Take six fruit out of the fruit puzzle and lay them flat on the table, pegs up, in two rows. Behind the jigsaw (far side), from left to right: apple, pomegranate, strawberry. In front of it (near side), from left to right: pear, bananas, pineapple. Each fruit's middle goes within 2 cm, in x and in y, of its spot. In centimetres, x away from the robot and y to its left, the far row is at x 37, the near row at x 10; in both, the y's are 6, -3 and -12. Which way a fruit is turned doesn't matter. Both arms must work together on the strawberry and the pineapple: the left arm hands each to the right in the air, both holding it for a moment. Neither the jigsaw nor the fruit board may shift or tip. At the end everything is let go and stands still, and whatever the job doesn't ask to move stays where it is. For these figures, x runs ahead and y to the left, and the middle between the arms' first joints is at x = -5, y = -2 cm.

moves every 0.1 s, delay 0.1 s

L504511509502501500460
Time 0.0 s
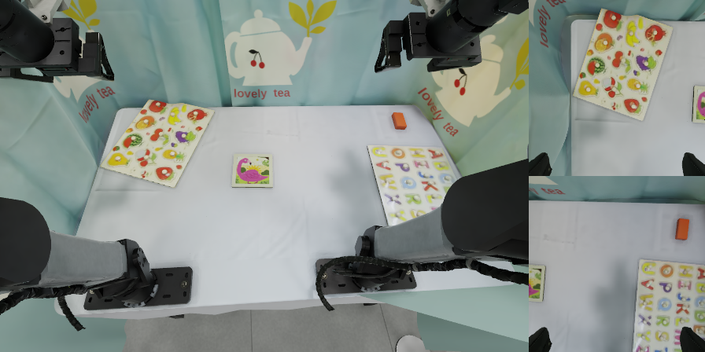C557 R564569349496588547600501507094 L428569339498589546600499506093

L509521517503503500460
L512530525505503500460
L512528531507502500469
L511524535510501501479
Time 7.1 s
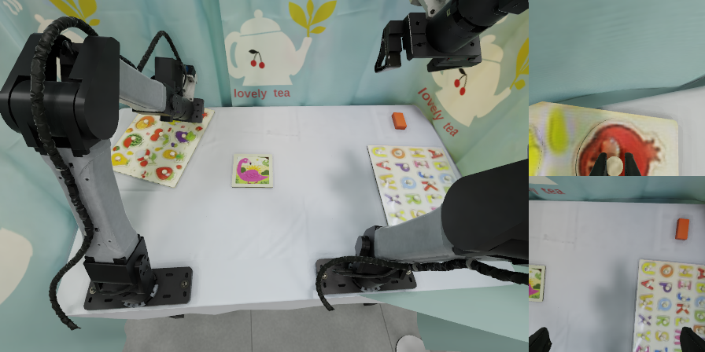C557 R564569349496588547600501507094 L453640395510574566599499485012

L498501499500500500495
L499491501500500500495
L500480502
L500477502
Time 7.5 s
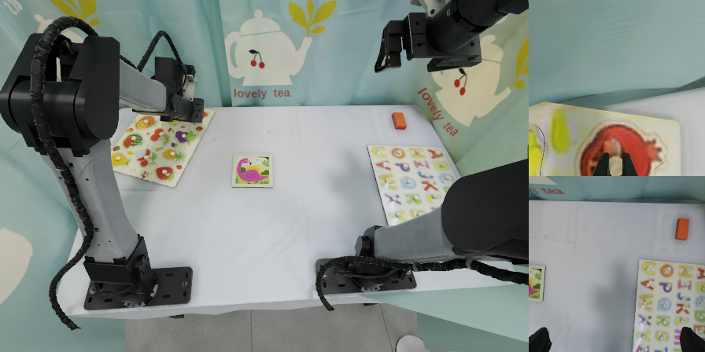C557 R564569349496588547600501507094 L453640395510575566599500485011

L499475502
L499478500
L500481499
L500484498
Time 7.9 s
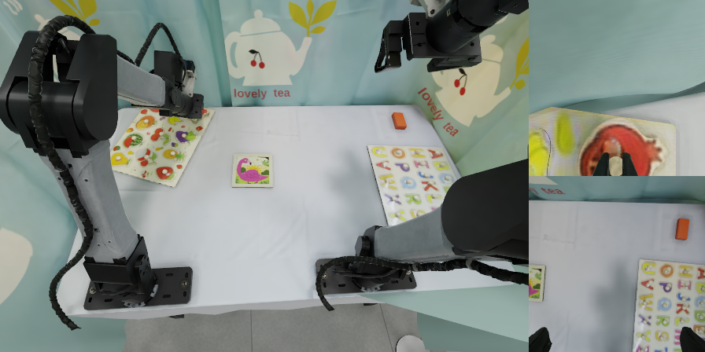C557 R564569349496588547600501507094 L453638396510575565599500485011

L500485499
L500485499
L500484500
L500485501
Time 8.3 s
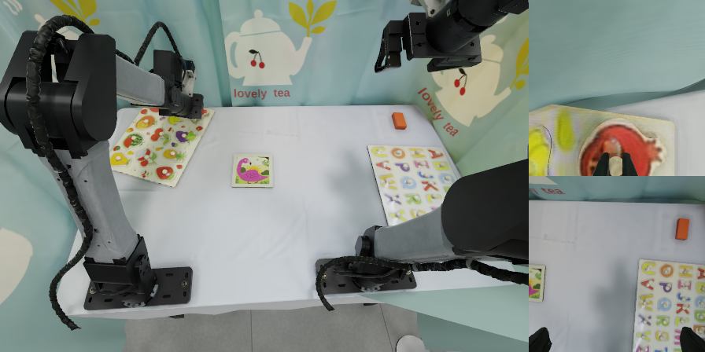C557 R564569349496588547600501507094 L453637396510575565599499485011

L500490501
L500497500
L500503498
L500504498
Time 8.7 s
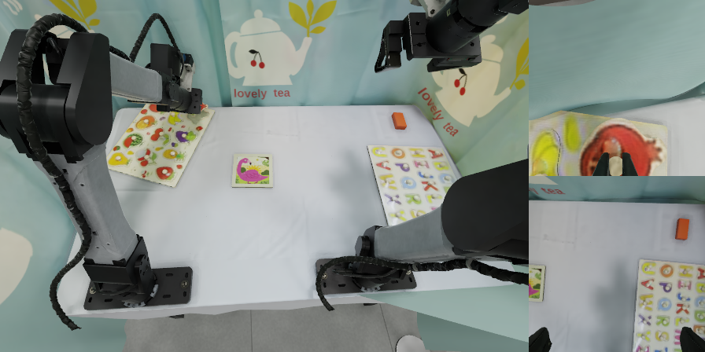C557 R564569349496588547600501507094 L453633396510574567599500485011

L500503499
L500503499
L500503499
L500503499
L500503499
L500502499
L499503499
L513498494
L526493489
L529491487
L535491483
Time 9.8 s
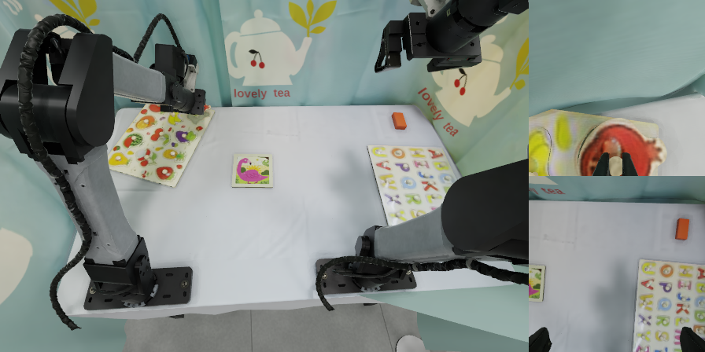C557 R564569349496588547600501507094 L457633395511574566599500484011

L532493483
L534498480499496500490
L524501484498496500490
L524503484499496500490
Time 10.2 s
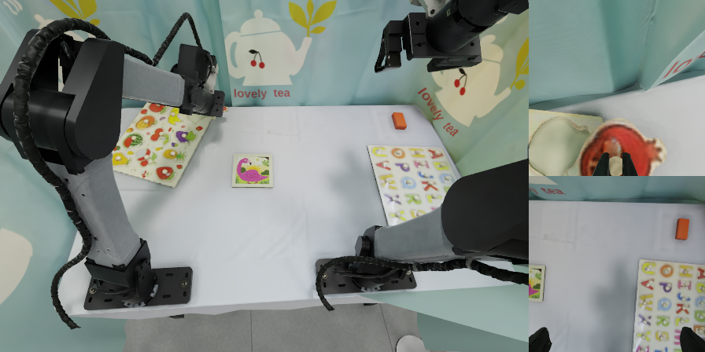C557 R564569349496588547600501507094 L470630390513574566598500481011

L525503484499495501490
L530504482499495501490
L525501486500496500490
L524506486500496500490
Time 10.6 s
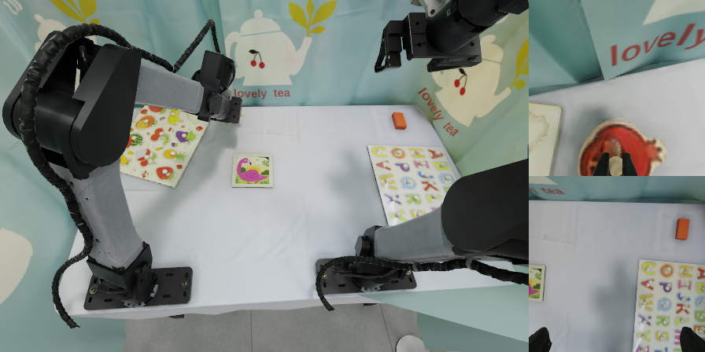C557 R564569349496588547600501507094 L482631386512574566598500481011

L521510487500495500490
L520513487500495501490
L520514488500496501490
L513515492499496501490
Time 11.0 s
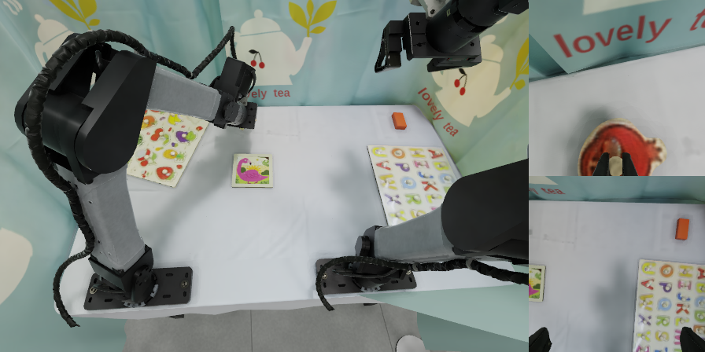C557 R564569349496588547600501507094 L491631382513574566598500482011

L505520495499495501490
L502523497498495501490
L501523497499496501490
L500522497499497502490
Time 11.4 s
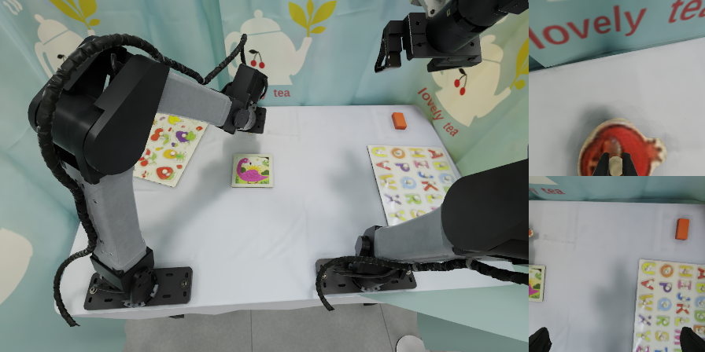C557 R564569349496588547600501507094 L495634380512574567599499483011

L502520497499498502490
L501517497
L499518498
L497519499
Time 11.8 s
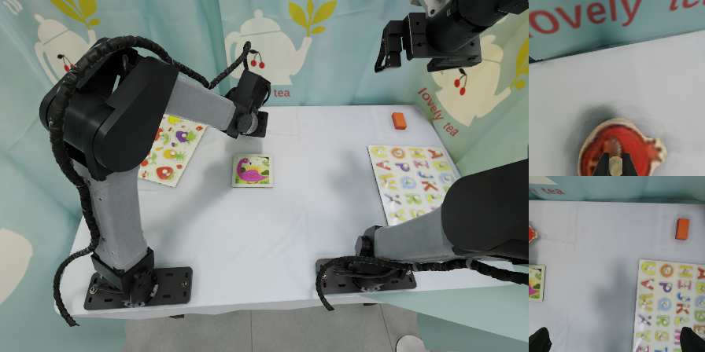C557 R564569349496588547600501507094 L496636380512574566599500483011

L496520499499497501490
L496519497499497501490
L496516497499498501490
L496513498
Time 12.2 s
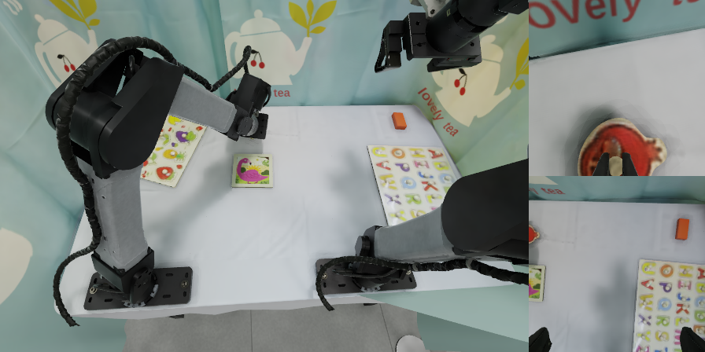C557 R564569349496588547600501507094 L496638380511574567599499484011

L497512498
L496513498499498502490
L496513497498498502490
L496512497498498502490
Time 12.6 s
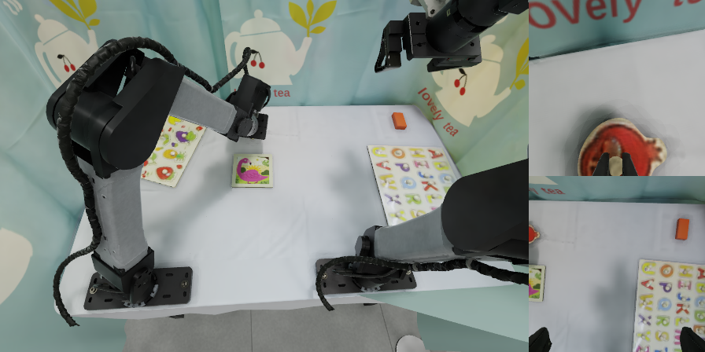C557 R564569349496588547600501507094 L496639380511573567599499484011

L498508498
L499503499
hold
hold
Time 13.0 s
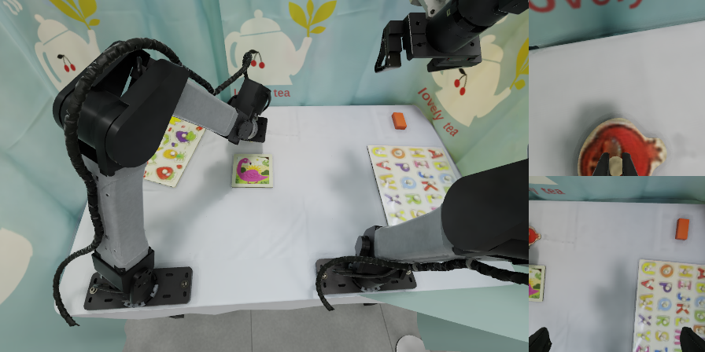C557 R564569349496588547600501507094 L495641380509574566599500486011

hold
L500501500500500500514
L500501500500500500514
L500501499500500500512
hold
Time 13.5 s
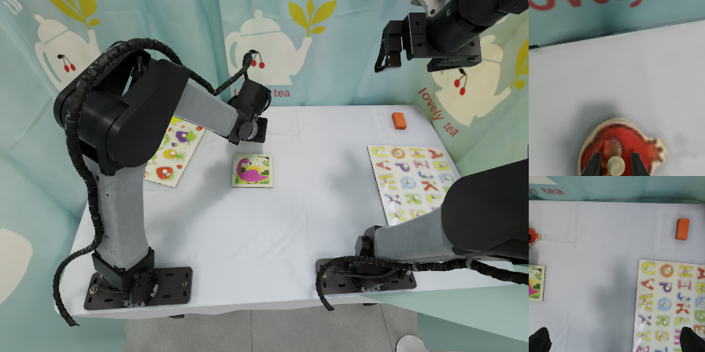C557 R564569349496588547600501507094 L495641379509574566599501486023

hold
L500498501
L500487501
L500476501
L487470503501501500500
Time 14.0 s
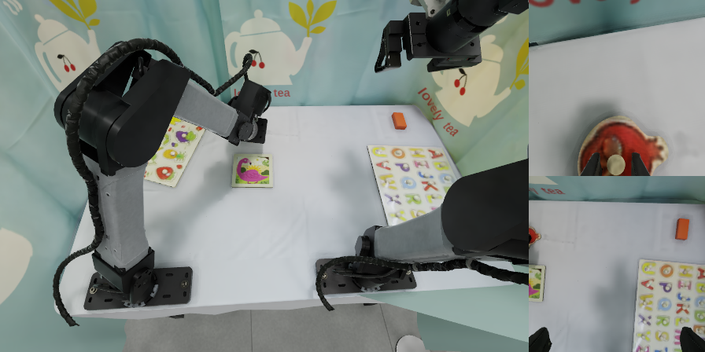C557 R564569349496588547600501507094 L495642379509575566599501486023

L475463508503502499500
L473461510505503498500
L464470510505504498500
L463480506504506499500
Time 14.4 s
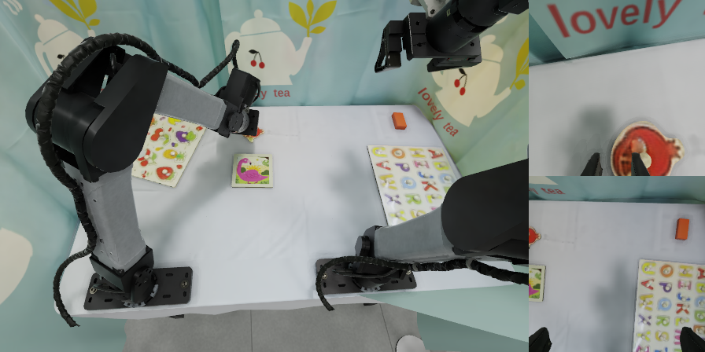C557 R564569349496588547600501507094 L488635381508573568599501487023

L464484506504507499500
L464481509505508498500
L466477512507509497500
L467476513508509497500
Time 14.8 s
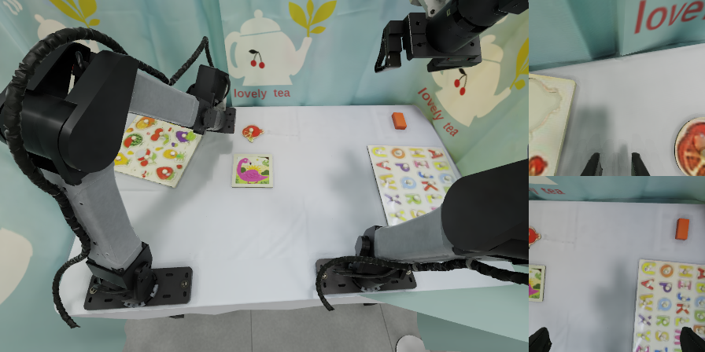C557 R564569349496588547600501507094 L473635382508574567599501487023

L466478513509509498500
L467479513509510498500
L467480512509510498500
L467479513509510498500
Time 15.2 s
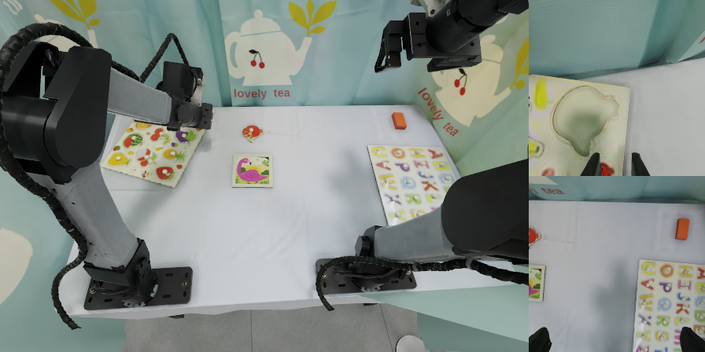C557 R564569349496588547600501507094 L459634385510571569599500486023

L467480513509510498500
L468482513509510498500
L468484515508510498500
L468487517508510498500
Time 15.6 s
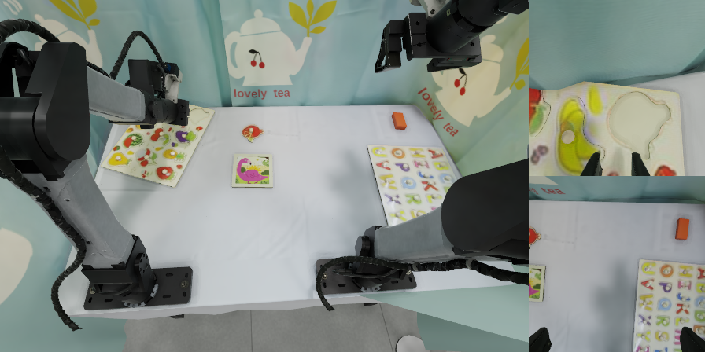C557 R564569349496588547600501507094 L444632387512568572599499484023

L468488519508510499500
L470490520508510499500
L474489519508510499500
L480489518508510499500
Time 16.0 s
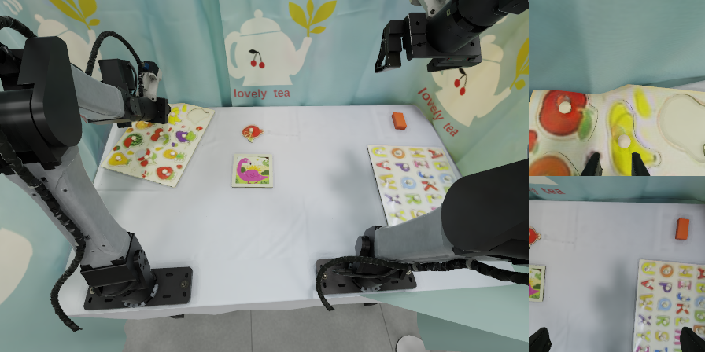C557 R564569349496588547600501507094 L431633391515566573598499482023

L485489516508509499500
L488488514507509499500
L493488513507508500500
L494488513507507500500
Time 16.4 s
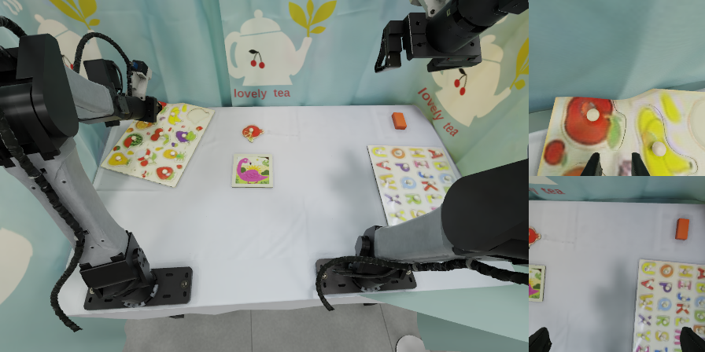C557 R564569349496588547600501507094 L425634394518564575598498478023

L497491512506506499500
L496492512506506499500
L495492513506505499500
L494491513506505500500
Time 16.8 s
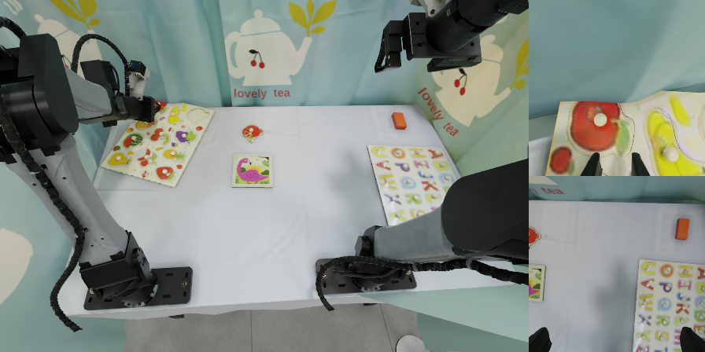C557 R564569349496588547600501507094 L423635395520563575597498476023

L494490513506505500500
L496489511506505500500
L498488510506505500500
L500488508505505500500
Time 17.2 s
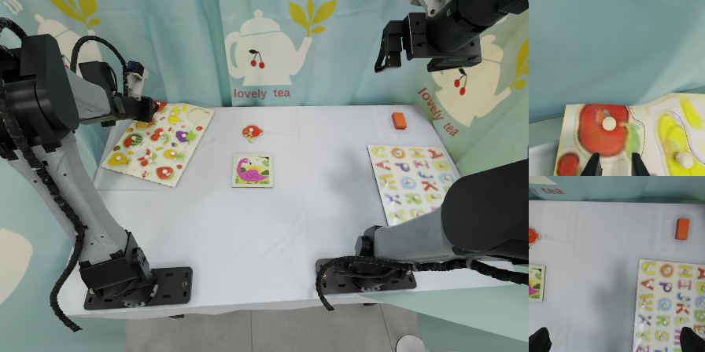C557 R564569349496588547600501507094 L422636396520562576597498476023

L500487508505505500500
L500487508505504500500
L500488508505504500500
L500490506504503500500
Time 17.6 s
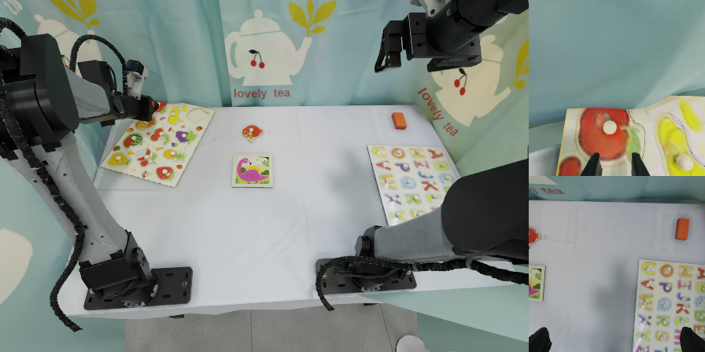C557 R564569349496588547600501507094 L422635397521561576597499474023

L500494503503503500500
L501498501
hold
hold
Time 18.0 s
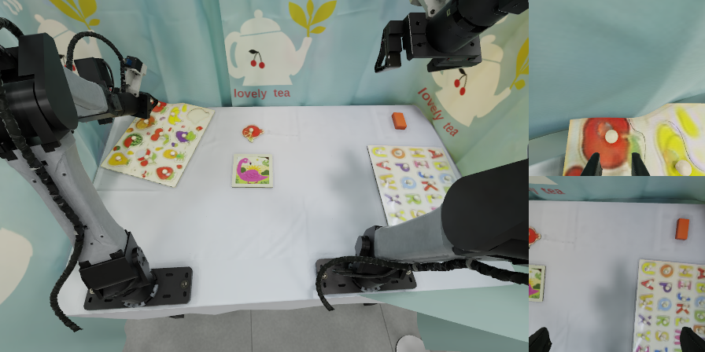C557 R564569349496588547600501507094 L422633398523559578596500472023

hold
hold
L499506505
L499510509
L500514511
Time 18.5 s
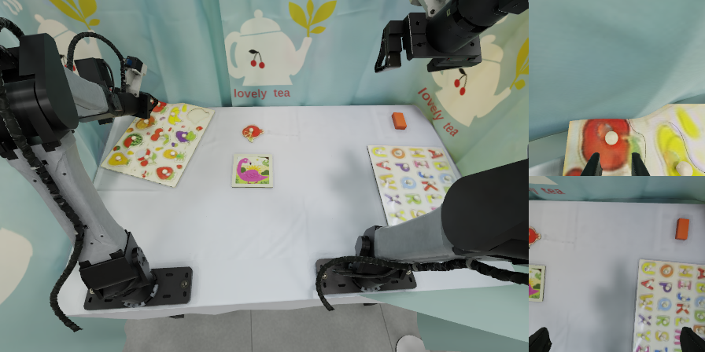C557 R564569349496588547600501507094 L422634399524558578596500471023

L501512509
L502508508
L501505507
L501504507
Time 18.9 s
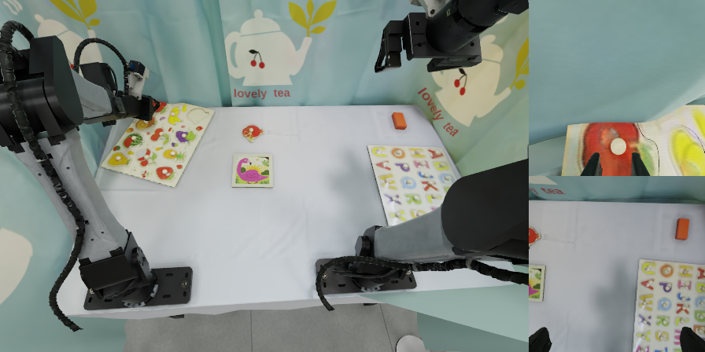C557 R564569349496588547600501507094 L421638402524559577596499471023

L502506507
L503507507
L504506505
L503504503
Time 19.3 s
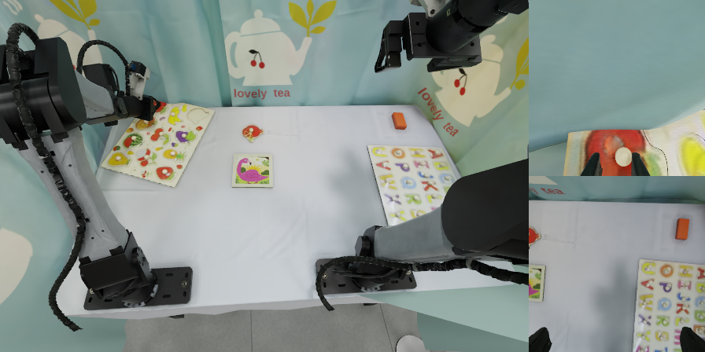C557 R564569349496588547600501507094 L421640403524558578596500471023

L502501502
L501501502
L501501502
L501501501
hold
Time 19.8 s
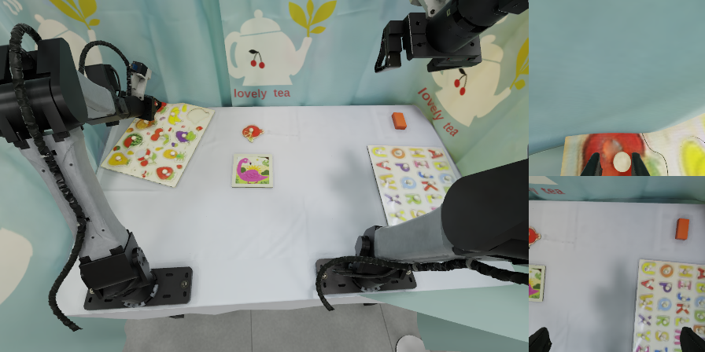C557 R564569349496588547600501507094 L421640404524558578596500471023

hold
hold
hold
hold
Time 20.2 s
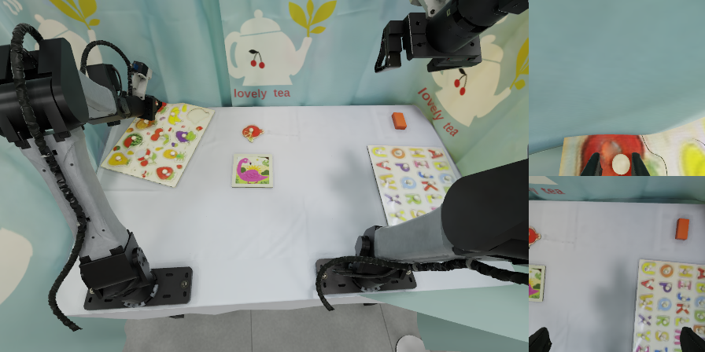C557 R564569349496588547600501507094 L421640404523558578596500472023

hold
hold
L502501499499500499482
L503501499499500499482
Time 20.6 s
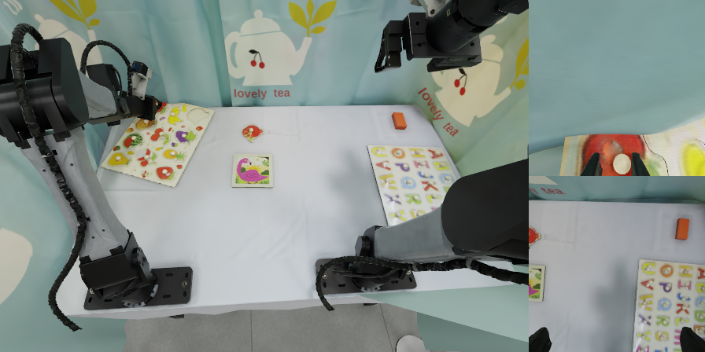C557 R564569349496588547600501507094 L421640404523559578596500472019

L503501499500500500492
L502501499500500500495
L502490500500500500495
L502480501500500500495
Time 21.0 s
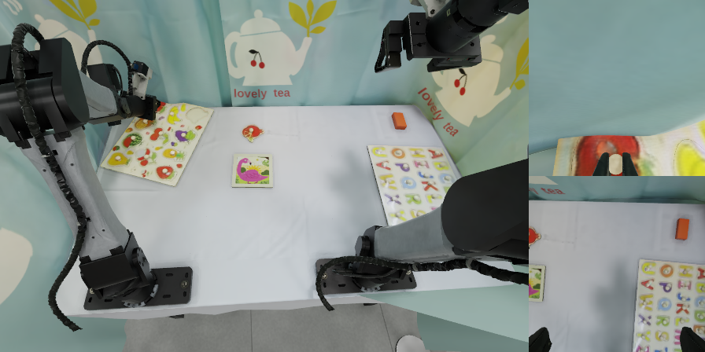C557 R564569349496588547600501507094 L421640404522559578596500473011

L501479498
L500478496
L499477493
L498477492
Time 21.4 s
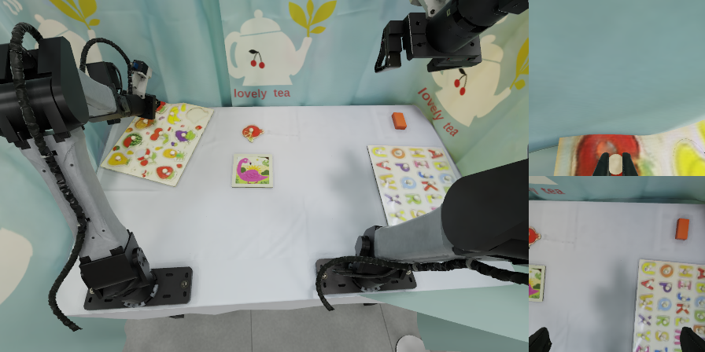C557 R564569349496588547600501507094 L422639404522560577596499473011

L498479490
L500484490
L501489490
L501491492
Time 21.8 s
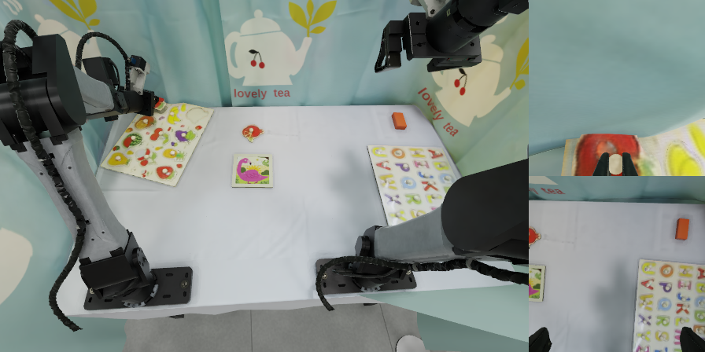C557 R564569349496588547600501507094 L422636404522559578596500473011

L501491492
L500490494
L500492497
L500497499
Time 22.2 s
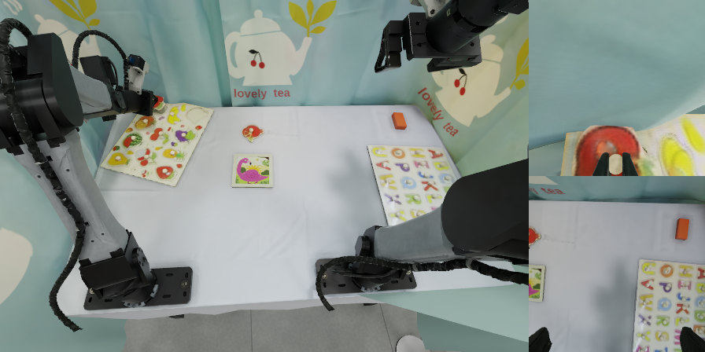C557 R564569349496588547600501507094 L422634402522559578596500473011

L501502499
L502503499
L501503499
L501502500
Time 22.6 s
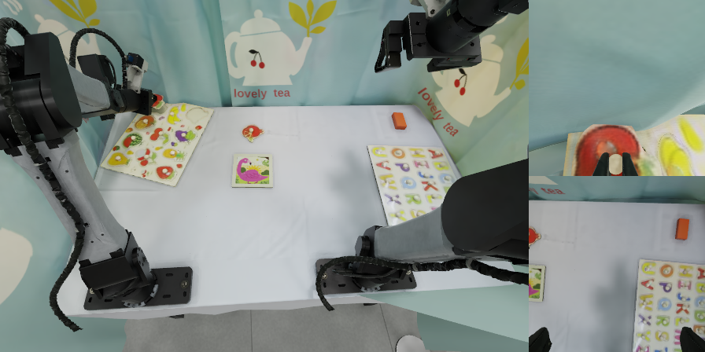C557 R564569349496588547600501507094 L422633402523558578596500472011

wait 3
L513497494
L526492488
L527489488
L532483491
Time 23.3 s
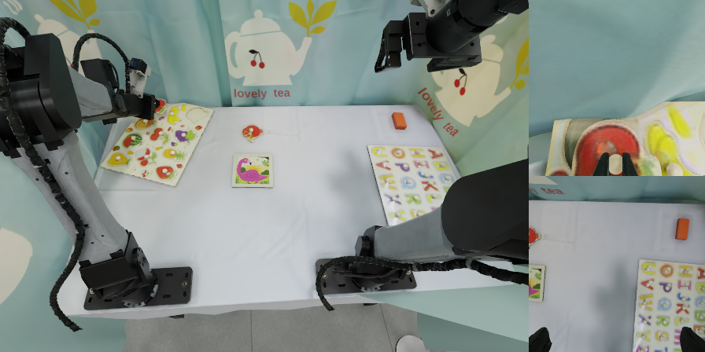C557 R564569349496588547600501507094 L426635398524561576596498471011

L532483492503497501490
L533488488502496500490
L523491493502496500490
L522491494503495500490
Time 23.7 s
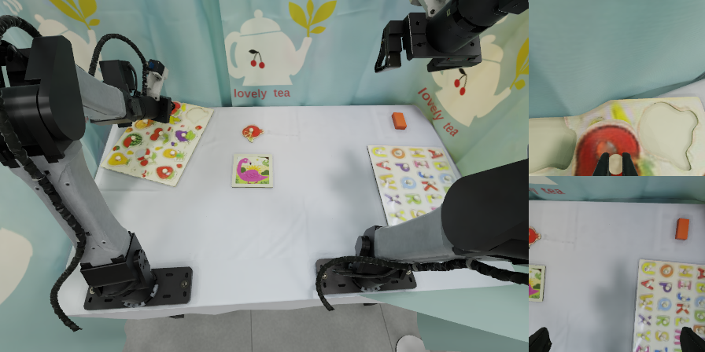C557 R564569349496588547600501507094 L439632393527561575595498468011

L525492493504494501490
L531493489504494501490
L525491494504495501490
L523491496505495500490
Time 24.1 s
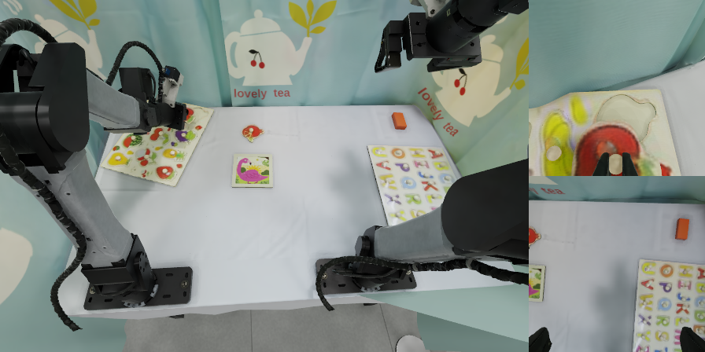C557 R564569349496588547600501507094 L449633387527562574594498467011

L523492495505494500490
L529495490504494500490
L524494494504495500490
L523495496505494500490
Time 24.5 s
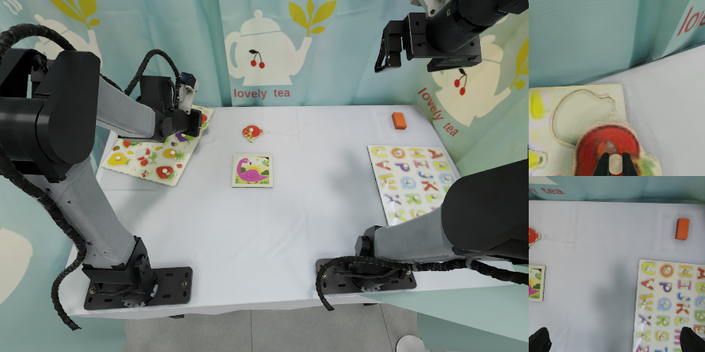C557 R564569349496588547600501507094 L460634382527562574594499467011

L520497497505493500490
L520500495504493500490
L521499496504494499490
L512496500505494499490
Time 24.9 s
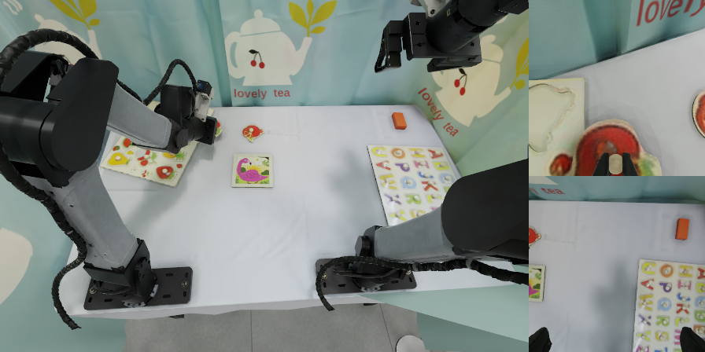C557 R564569349496588547600501507094 L469636378527562574594499467011

L505499503505493499490
L503502504504494499490
L503505504503494499490
L504508503502495500490
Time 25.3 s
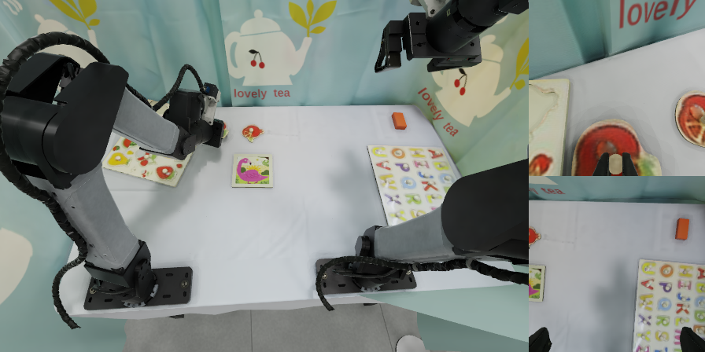C557 R564569349496588547600501507094 L472636378526560576595500468011

L502512501501495500490
L500510501501496500490
L498510502501496500490
L498510503501496500490
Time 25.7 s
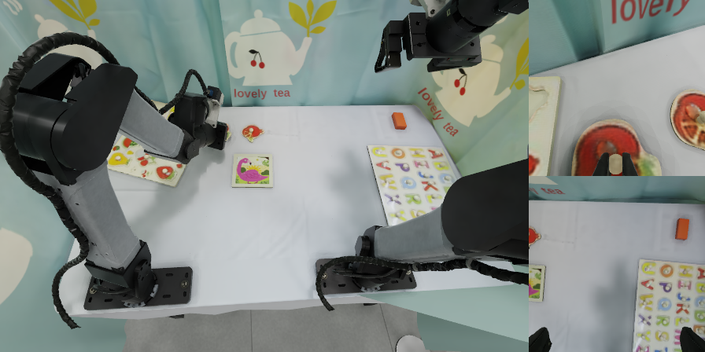C557 R564569349496588547600501507094 L474638377525560576595500469011

L498511503501496500490
L498510502501496500490
L498507502501496500490
L498505503501496500490
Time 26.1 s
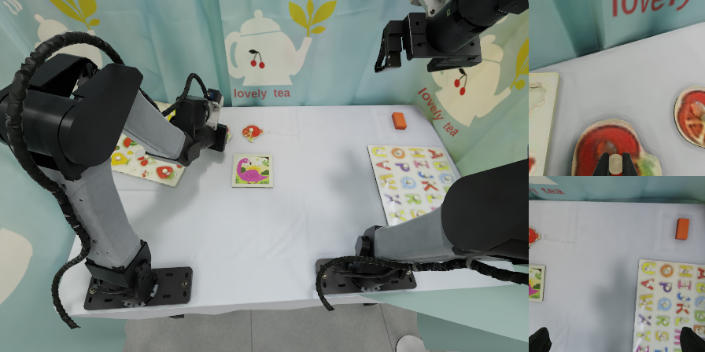C557 R564569349496588547600501507094 L473640377525560576595500469011

L498504503501496500490
L498505503501497500490
L498505503501497500490
L499505502
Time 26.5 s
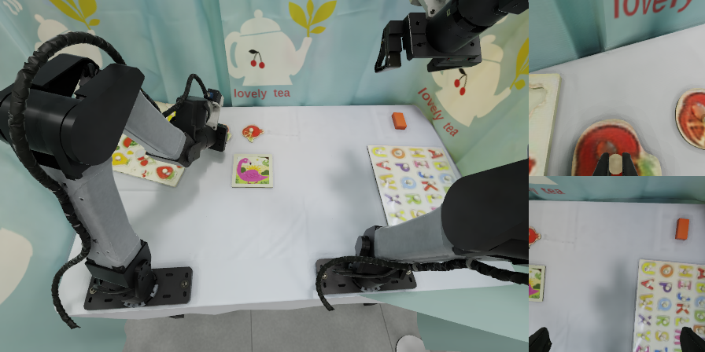C557 R564569349496588547600501507094 L473640378524559577595500470011

L499502501
hold
hold
hold
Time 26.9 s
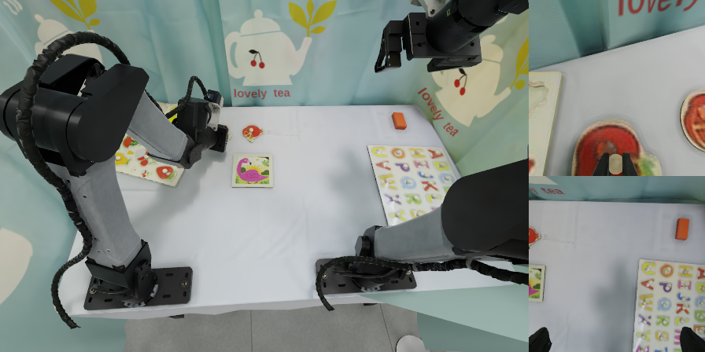C557 R564569349496588547600501507094 L473641378523558578596500472011

hold
hold
L500501499499500500514
L500501500499500500514
L500501500499500500512
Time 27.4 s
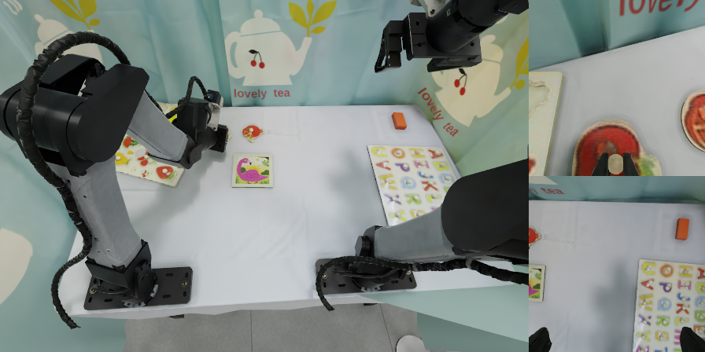C557 R564569349496588547600501507094 L473641378523558578596500472017

hold
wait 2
L500489500
L500478500
L487467503498494500500
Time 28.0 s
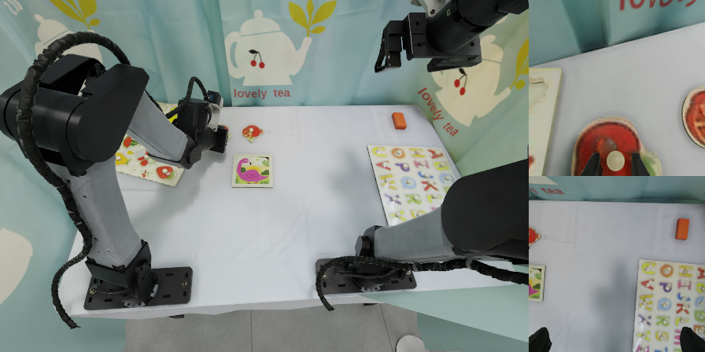C557 R564569349496588547600501507094 L473642377522560577596500472023

L475456508498488499500
L463461511497484500500
L453473511495482500500
L456486506493484501500
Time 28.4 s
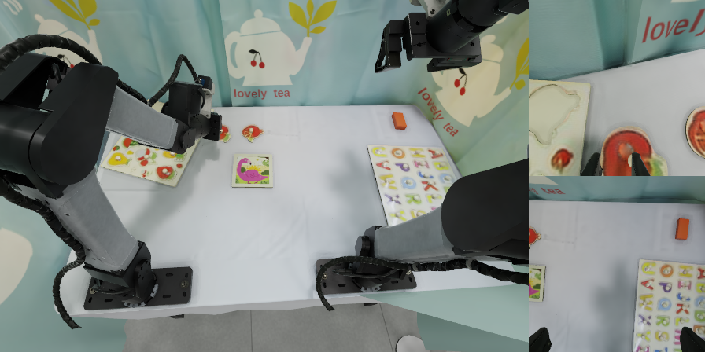C557 R564569349496588547600501507094 L467631379516561577598499481023

L456492504492484501500
L457490506493484500500
L460487509496485500500
L462489511497486500500
